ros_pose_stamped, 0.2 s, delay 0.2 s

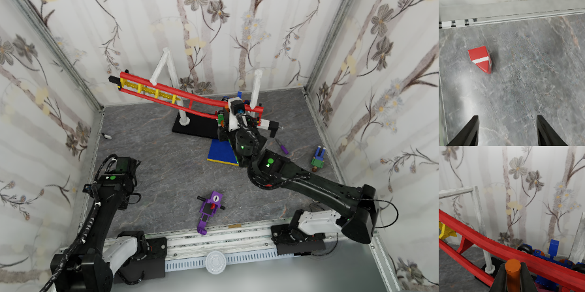R 328 -64 393, 98 20 -1, 20 -98 -2, 14. L 180 371 117, 17 47 -86, 98 -19 9, 59. Camera -129 -4 961, 50 -3 -86, -10 -99 -2
right_pose: {position: {x: 0.3281, y: -0.0644, z: 0.3930}, orientation: {x: -0.709, y: -0.062, z: -0.698, w: 0.077}}
right_gripper: {position: 0.0139}
left_pose: {position: {x: 0.1799, y: 0.3710, z: 0.1172}, orientation: {x: -0.737, y: -0.624, z: -0.225, w: 0.130}}
left_gripper: {position: 0.0588}

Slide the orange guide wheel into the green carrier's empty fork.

right_pose: {position: {x: 0.3281, y: -0.0635, z: 0.3903}, orientation: {x: -0.710, y: -0.063, z: -0.697, w: 0.073}}
right_gripper: {position: 0.0000}
left_pose: {position: {x: 0.1644, y: 0.4111, z: 0.0923}, orientation: {x: -0.705, y: -0.662, z: -0.195, w: 0.162}}
left_gripper: {position: 0.0598}
